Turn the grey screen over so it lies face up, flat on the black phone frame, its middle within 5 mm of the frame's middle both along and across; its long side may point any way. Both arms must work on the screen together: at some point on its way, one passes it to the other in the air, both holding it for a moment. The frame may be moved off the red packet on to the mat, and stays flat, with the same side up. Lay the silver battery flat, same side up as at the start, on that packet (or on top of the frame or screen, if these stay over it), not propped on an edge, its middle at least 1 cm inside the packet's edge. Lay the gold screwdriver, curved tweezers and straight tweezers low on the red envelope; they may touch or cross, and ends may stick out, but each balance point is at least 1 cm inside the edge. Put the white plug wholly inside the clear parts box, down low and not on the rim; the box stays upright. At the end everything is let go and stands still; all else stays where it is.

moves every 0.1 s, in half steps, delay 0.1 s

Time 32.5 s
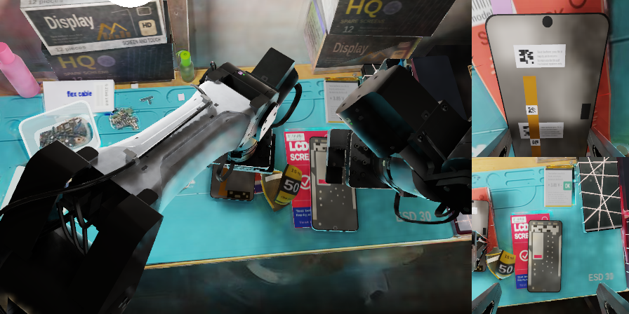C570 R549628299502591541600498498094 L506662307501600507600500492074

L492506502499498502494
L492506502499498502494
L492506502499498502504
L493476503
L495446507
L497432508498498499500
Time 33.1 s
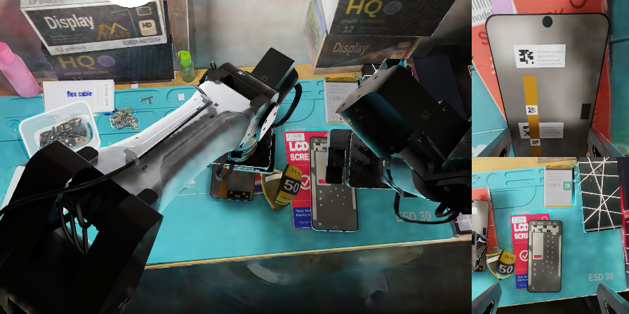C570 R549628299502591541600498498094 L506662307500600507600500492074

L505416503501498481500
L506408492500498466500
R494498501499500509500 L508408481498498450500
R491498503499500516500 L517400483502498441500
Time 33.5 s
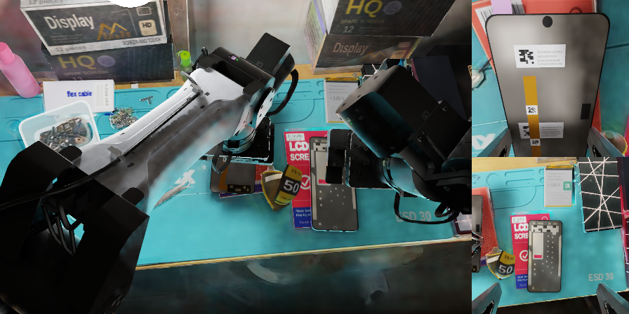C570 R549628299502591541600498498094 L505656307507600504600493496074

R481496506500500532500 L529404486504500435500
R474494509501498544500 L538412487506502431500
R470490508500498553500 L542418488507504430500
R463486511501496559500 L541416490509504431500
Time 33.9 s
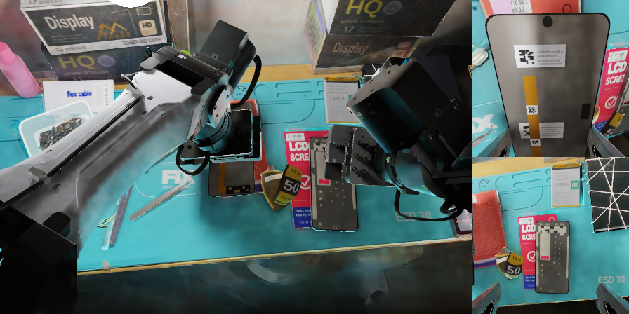C570 R548629300490591541599512496094 L505650304533595503595467501074

R455484512501494562500 L543408494511504428500
R453486511502492564500 L546402497512502426500
R450482512503492566500 L544398496512502426500
R448476512504492568500 L541396497512502426500
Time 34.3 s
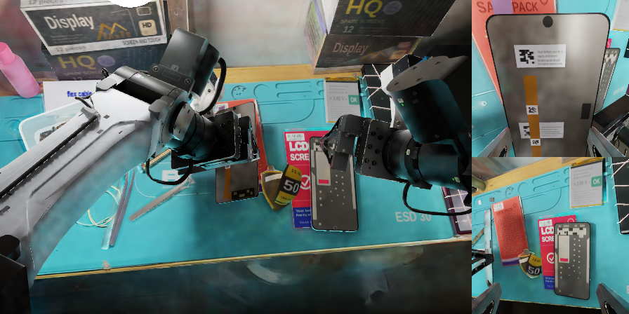C570 R544629301468586540593537495094 L507646302557582505582443505074

R444470515505492569500 L542394495514502424500
R445466516505490569500 L539392496514502424500
R445462516508490569500 L538390495515502425500
R448458515508490569500 L537386496516502424500
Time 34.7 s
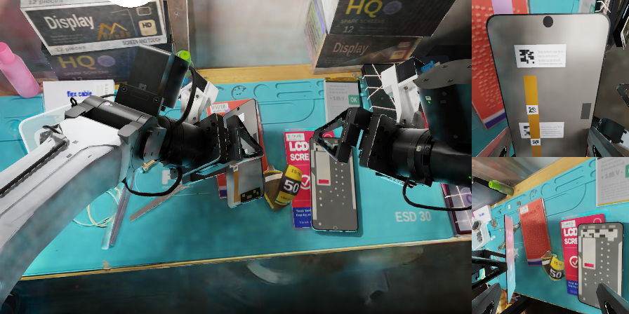C570 R540630303446575539579560494094 L509641300577563507563423510074

R449454514510492570500 L534382497518504425500
R451450515510492570500 L534378497521504424500
R451448515511492571500 L530378499524504424500
R453444516513492572500 L527378497524504424500
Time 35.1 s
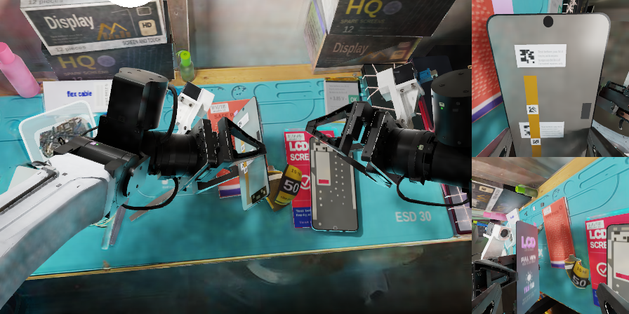C570 R535629305428557539560580493094 L512637299591539512537408514074

R453450516513490570500 L522392500526506428500
R455454512511490568500 L518410503528508432500
R454454510514492568500 L512426501525510449500
R457452506515492566500 L506428495528510463500
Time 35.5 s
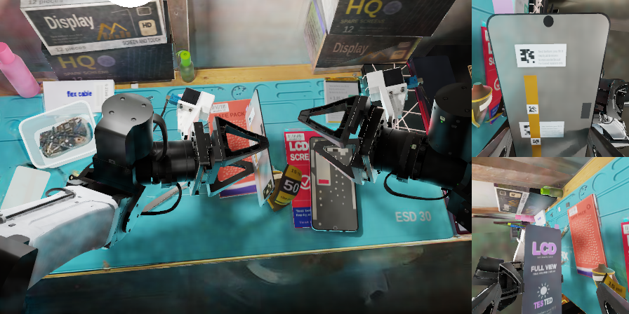C570 R529629308415536539535593491094 L515635300598514516512402516074

R466448503517494556500 L503420492530510474500
R472444498519492547500 L503422492530510482500
R475442490520492538500 L501440491525508488500
R477454487517492531500 L501452491520508492500
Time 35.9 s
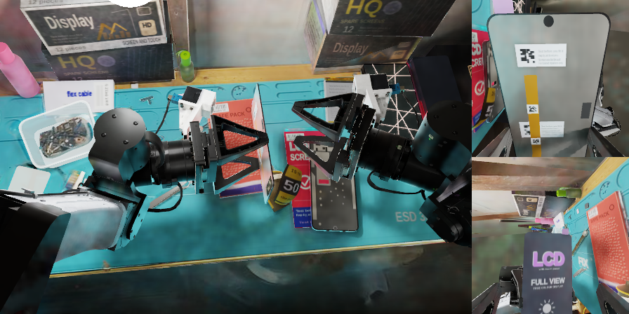C570 R524628311411518542516598492094 L515630300599505516503401510074

R480472484513492526500 L501460491518508495500
R483482483513494524500 L501462491516508494500
R487484484511494522500 L501462491516508494500
R493480485512494518500 L501462491516508494500
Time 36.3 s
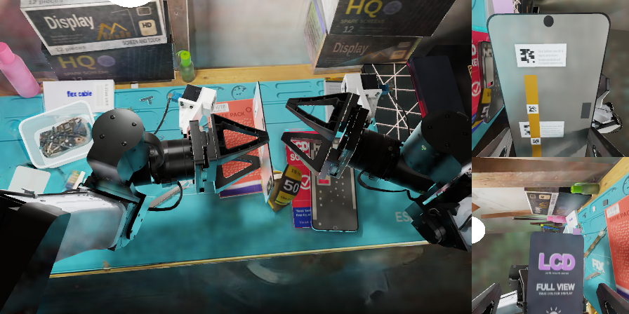C570 R521628310409509540507600493094 L515629300599504516502401510074

R499474487513496514500 L500464493517508497500
R502472487513496509500 L500466493517508497500
R503478485510496507500 L500466493517506497500
R503482485508496506500 L500464493517506497500
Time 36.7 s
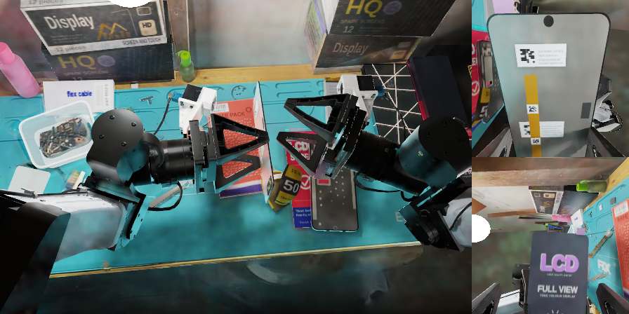C570 R520627310409505540503600494094 L515629300599504516502401510074

R503484485508496506500 L500464493517506497500
R503484485509496504500 L500464493517506497500
R503484485511496505500 L500464493517506497500
R503484485509496504500 L500464493518506495500
R503484485509496504500 L500466493517506497500
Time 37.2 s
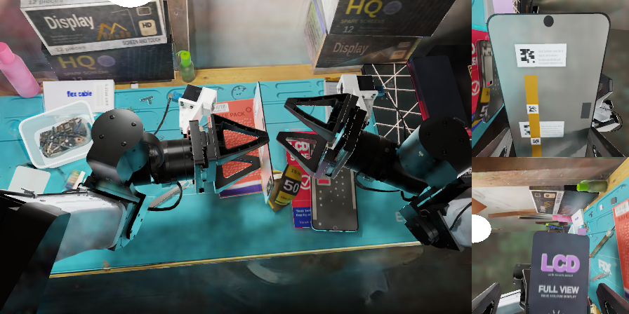C570 R520626310409505540503600494094 L515628299599504515502401510074

R503486485509496504500 L501470496515506496500
R503486485509496504500 L499472497514504497500
R503486485509496504500 L501474498512504496500
R503486485509496504500 L501474498512502496500
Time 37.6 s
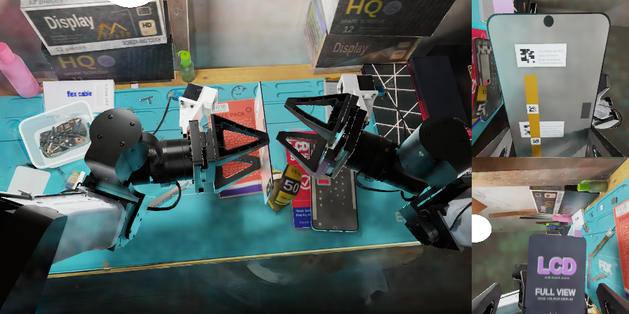C570 R520626310409505540503600494094 L515628299599503514502400509074

R503486485509496504500 L501474498512502496500
R502486487509496504500 L501474498512502496500
R500486490508496503500 L501476498512502496500
R499488494506498502500 L501476498512502496500
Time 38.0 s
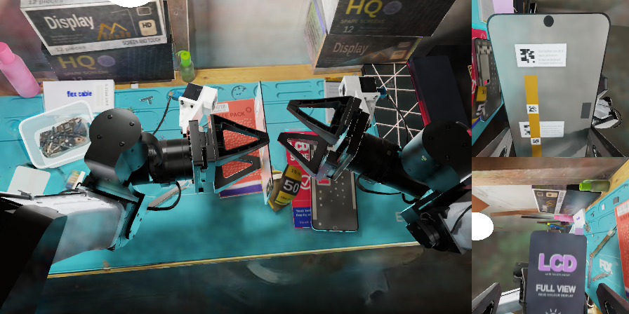C570 R521626310408503540502600496094 L515627299599503514502400508074

R499492494 L501478498511502498500
R499494494 L501480498508502498500
R499494494 L500480500508502498500
R499494494 L500484500508502498500
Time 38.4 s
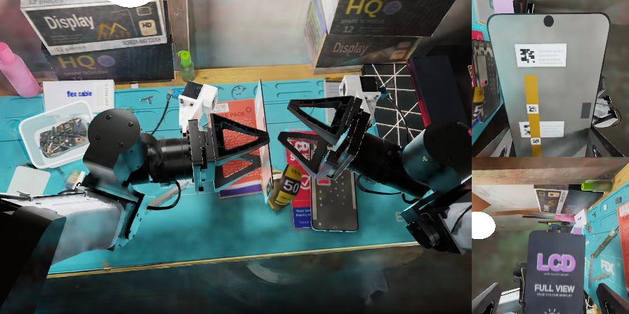C570 R521625310408502540501600497094 L515626299599502514501400506074

R499494494 L500486500508502498500
R499494494 L500486500508502498500
R499494494 L500486500508502498500
R499494497 L502486501508502498500
R499494497 L502486501507502497500
R488494496 L502486501506502499500
R478494497 L502486501506502499500
R472494498 L501488503
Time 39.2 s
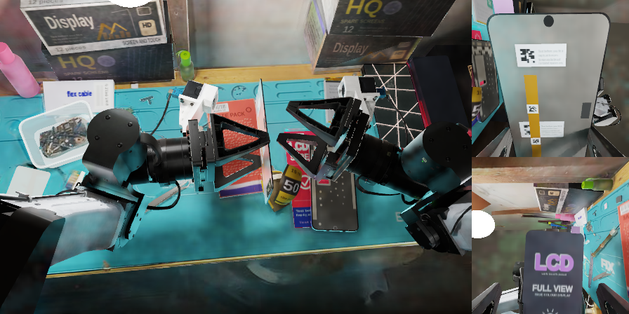C570 R520626308408503539501600497094 L515626299599502513501400506074

R479494505 L501488503
R484496513 L501488503
R484502513 L501488503
R479504512 L501488503
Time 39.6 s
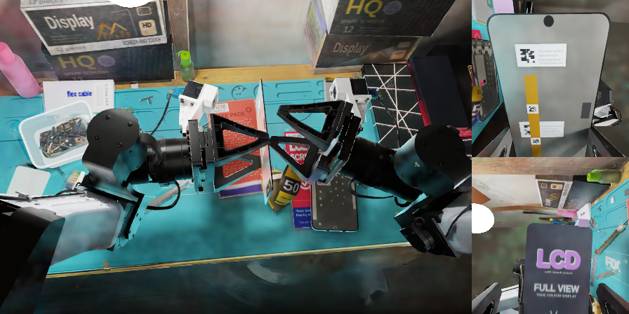C570 R517625307408502538501600498094 L515626298599502513501400506074

R478502511 L501488503
R479500512 L502488504
R485500511 L501490503
R489502512 L502496501
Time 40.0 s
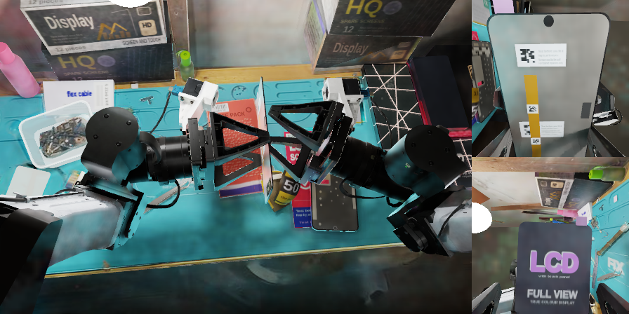C570 R514625307407501538501600498094 L515625299599501513501400503074

R494504513
R495504514
R495506511
R495506511
R495506511
R495504511
R495504511
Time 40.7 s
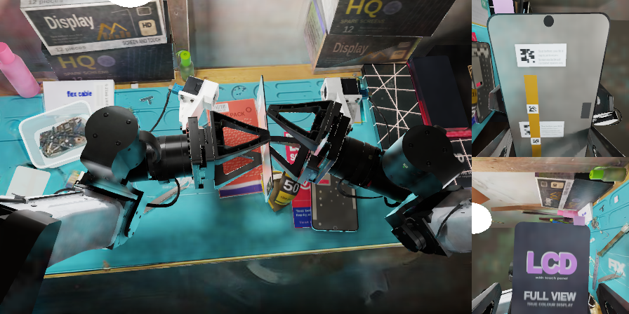C570 R514625307408501538501600498094 L515625299599501513501400503074

R496504509
R497504508
R497504508
R498504506
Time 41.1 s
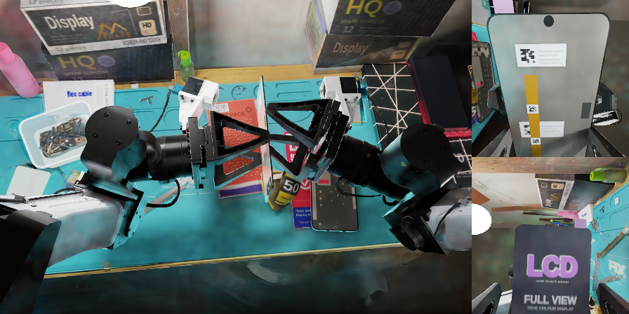C570 R513625308408501539501600499094 L515625299599501513501400503074

R501504503
R502504501
hold
hold
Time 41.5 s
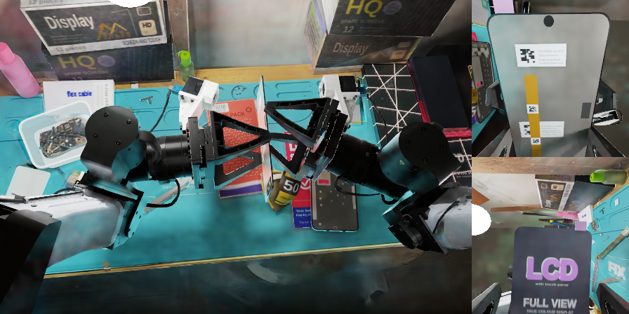C570 R513625308408501539501600499094 L515625299599501513501400503074

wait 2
R500500500500500500494
R500500500500500500494
R500500500500500500489
R500500500500500500489
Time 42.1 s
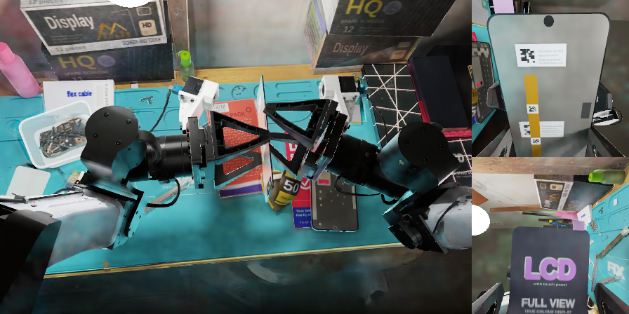C570 R513625308408502539501600499086 L515625299599501513501400503074

R500500500500500500489
R500500500500500500489
R502500501500500500489
R500500500500500500489
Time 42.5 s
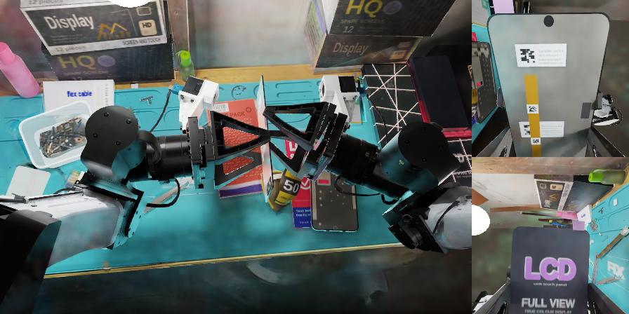C570 R513625308408502539501600499074 L515625299599501513501400503074

R500500500500500500494
R500500500500500500494
R500500500500500500494
R500500500500500500504
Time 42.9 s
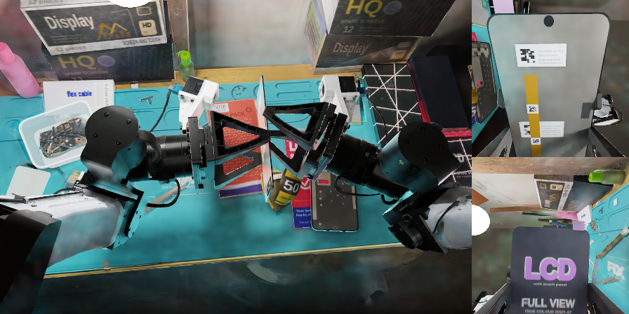C570 R513625308408502539501600499073 L515625299599501513501400503074

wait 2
L499500502500498500515
L500500500500498500515
L500500500500500500511
hold
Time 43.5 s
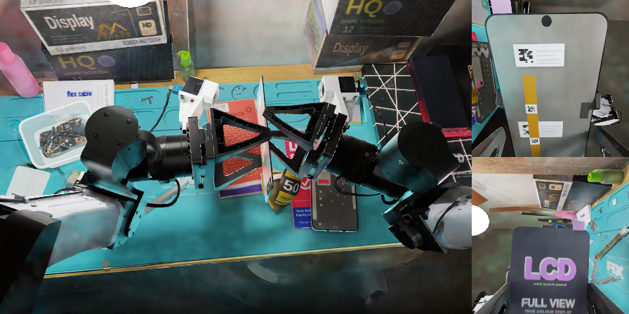C570 R513625308408502539502600498073 L515625299599501513501400503087

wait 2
R526504501501500491500 L472508502506502509500
R550510501501502481500 L445514506513504516500
R558518497500502466500 L437524510519510528494
R557520491502500455500 L447532507523516538494
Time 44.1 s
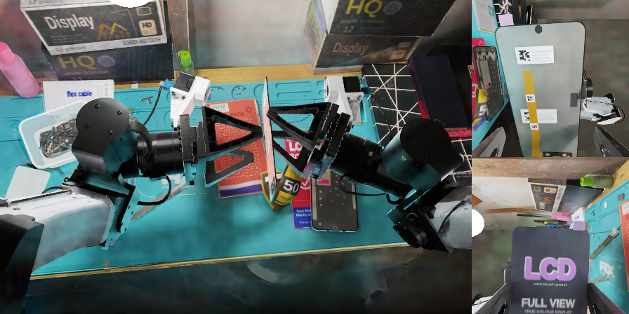C570 R518627310409509541509600498073 L509625302599506514507400496086

R541530482502498448500 L465548498521522544489
R536548479497496442500 L469566486516524547489
R536558483493498439500 L466578479514524551489
R538552487496502439500 L459578482515522552490
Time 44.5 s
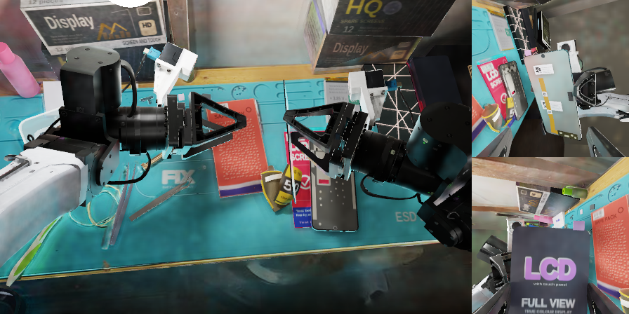C570 R524630308414530541533594500073 L505626306597523510525406477071

R541548487496502439500 L456582482516520555489
R544544489498504440500 L457590478511520554490
R542542485498502440500 L458586476510518553489
R541540482498502440500 L457578485512518552491
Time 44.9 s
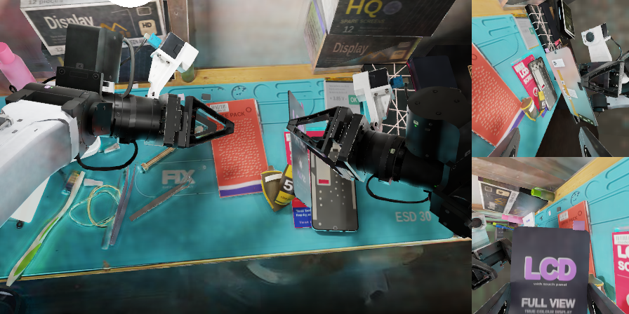C570 R529636308426553542558582499073 L500632308589545507544419461055

R543538484498502440500 L457570492515516552489
R546534486501502440500 L456566496516516550492
R548530487502504441500 L458566498516516550490
R550532488501504440500 L458566500516516550493
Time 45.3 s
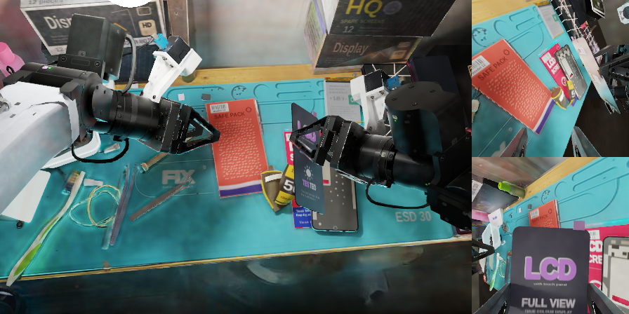C570 R533641307444571543578562499073 L494638309576564510558439447042

R550534488501506440500 L460566501516516550492
R551536489499506438500 L462566503516516550500
R554542489497506437500 L464564502518516551500
R557540488497506437500 L464564502518516551500
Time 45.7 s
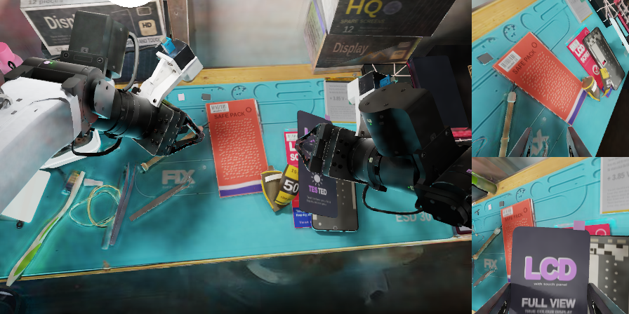C570 R538644306465583544592539499073 L489644312560579515566462435035

R557544488499508438500 L464562507519516550500
R556544490501508440500 L462562505520514548500
R547534491500506454500 L470554498511510537500
R541530494500506466500 L475550490505506528500
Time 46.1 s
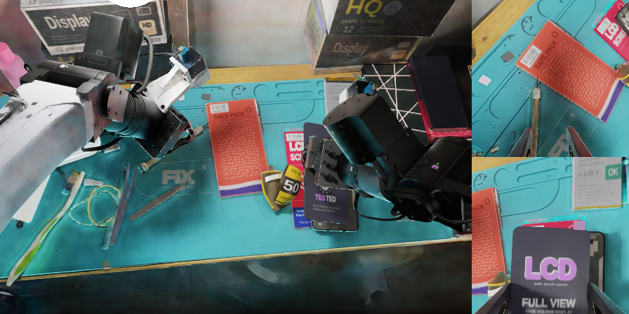C570 R543652305489589544599513498073 L485650314543587522566486427035

R532522496502506477500 L481538492502504521500
R524522497501504481500 L486536488500504517500
R518524495500504486500 L490532486498504513500
R518524495499504487500 L491530484498504510500
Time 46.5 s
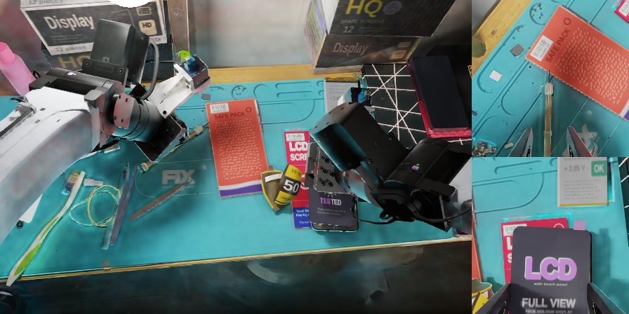C570 R545655305497590544600505497073 L483652316536589526566495425035

R516522494501502488500 L493530483496502509500
R516524494501502488500 L493530483496502509500
R516526494501502488500 L494528484496502509500
R517524493498502489500 L495526482494502508500
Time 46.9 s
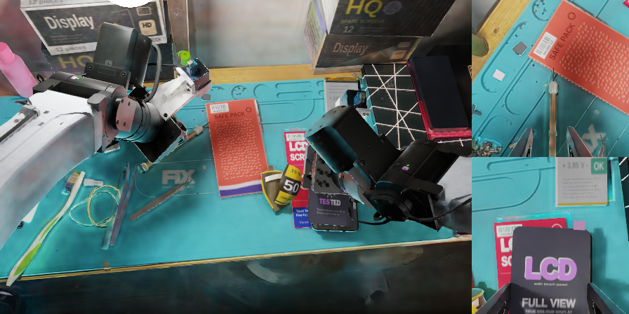C570 R545657305499589545600503497073 L482653316533590528565500424035

R518520491497504491500 L496524481492502504500
R517514490498502492500 L498524479491500503500
R517510490500502493500 L498524479491500503500
R517510490500502493500 L498524479491500503500
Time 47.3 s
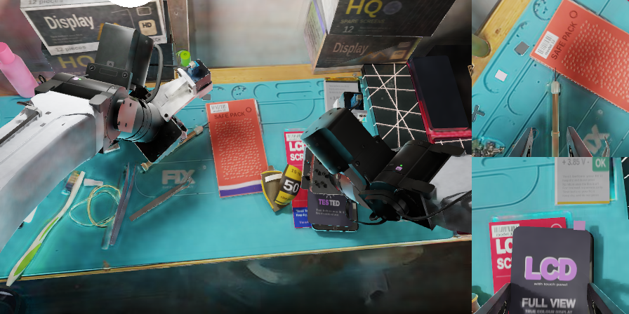C570 R545658306500589545600502497073 L482653317532590529564501423035

R518510488497502493500 L499524480491500503500
R517510490497502493500 L500522478490500500500
R517510490497502493500 L500522478490500500500
R517510490497504493500 L500522478490500500500
R517510490497504493500 L500522478490500500500
R517510490497504493500 L500522478490500500500
R517510490497504493500 L500522478490500500500
R517510490497504493500 L501520481492500502500
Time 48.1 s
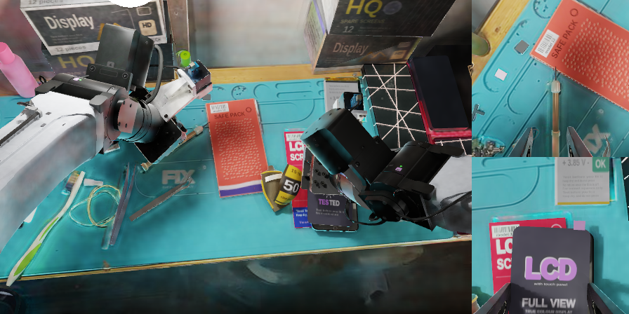C570 R545658306500589545600501497073 L481654316532591528564501423035

R517510490497502493500 L501516484492500502500
R515510489497502493500 L501512488494500501500
R511508491 L498510492
R507504493 L498510492
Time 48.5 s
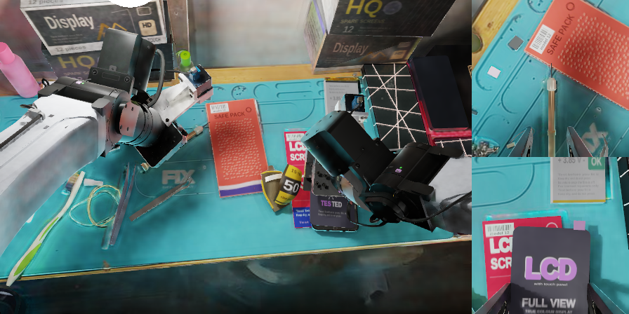C570 R547658305502589545600499497073 L482655315531591527564501423035

R506504495 L498510492
R506504495 L498510492
R506504495 L498510492
R505504493 L498510492
R505504493 L499510494
R505504493 L499508494
R505504496 L499506494
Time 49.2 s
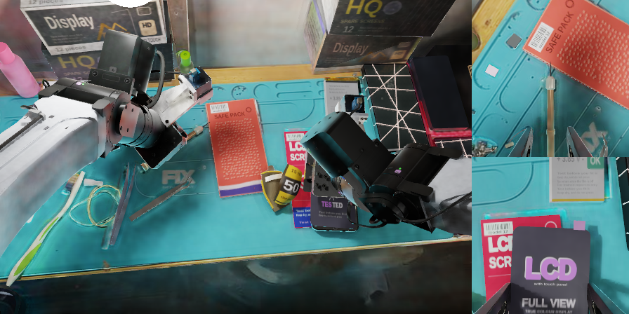C570 R547659305502589545600499497073 L482655315531591526564500423035

R505504496 L499506494
R505504496 L499506494
R505504496 L499506494
R505504496 L501506496
R505504496 L499506497
R504502498 L499506497
L499506497
hold
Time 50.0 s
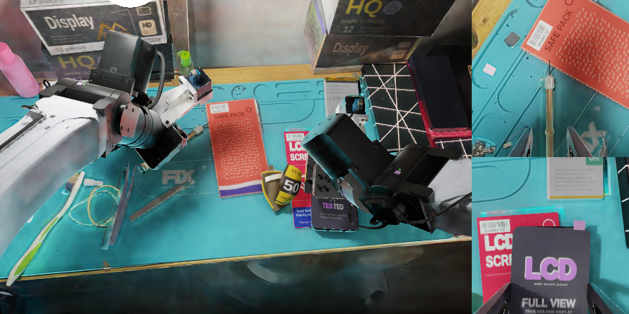C570 R547659304503590544600498497073 L482655314531591526564500423035

hold
R500500500500500500514 L497518498
R500500500500500500512 L495532497498502499500
R502472511500500500507 L497538498
R505444521 L498536503
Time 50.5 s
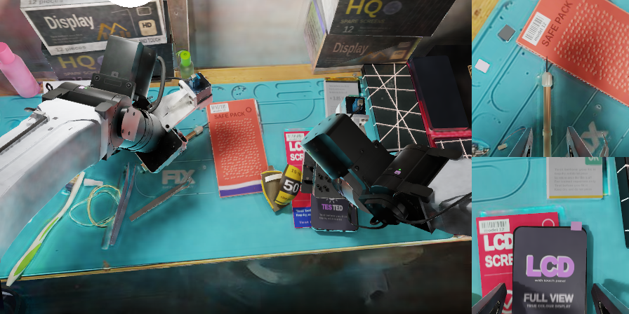C570 R548659304504590544600498496084 L481660312531592523564498423035

R509442550503500502500 L502524508
R509448579507500505500 L502518511507502497500
R514462585507498505500 L500516510507502497500
R513482587505494503494 L498520503
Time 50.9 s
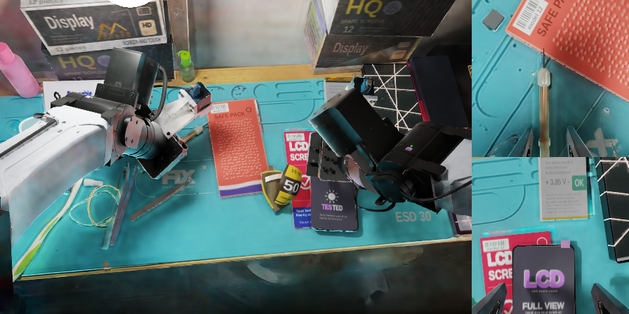C570 R551653313506589546600498492084 L481662313531592525564499423035

R507496588503490502494 L497524498
R501500586503488502500 L496526492
R497504593505488506500 L494528488
R494508596509488508500 L493532485494502501500
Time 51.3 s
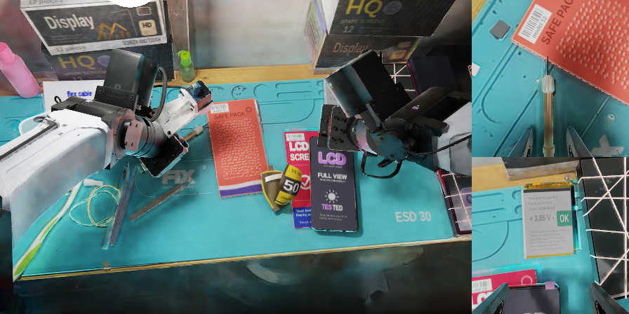C570 R555655324508589545600495493079 L482662314532590528563501422035

R491504576509490508500 L493532483492502502500
R485496550509490508500 L493532483491500503500
R478484531509490508500 L492532480489500502500
R476478525508492510500 L491532482489500502494
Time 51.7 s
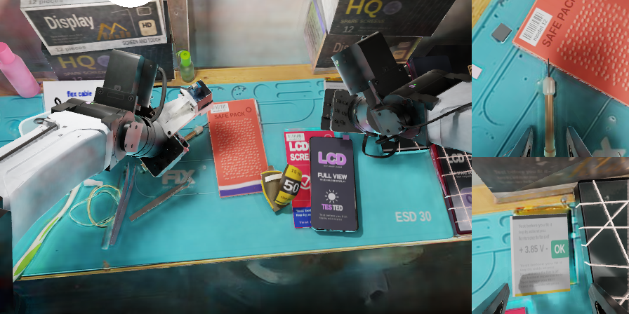C570 R557659331508589546600494494079 L482662315533590529563502422035

R478480521506492509500 L491532482489500502494
R478480521506494509500 L492532480489500502489
R478480521506494509500 L493532478489500502489
R481480521506494509500 L493532475488500504489
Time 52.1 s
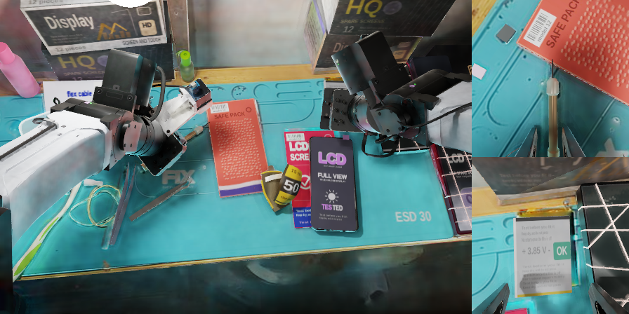C570 R557658331507588546600495494079 L481662316533590530564503423021

R480482518506494509500 L492532473486502503489
R480482518506494509500 L493532471486502503491
R482482519506494509500 L494532469484502501493
R482482519506494509500 L494532469484502501494
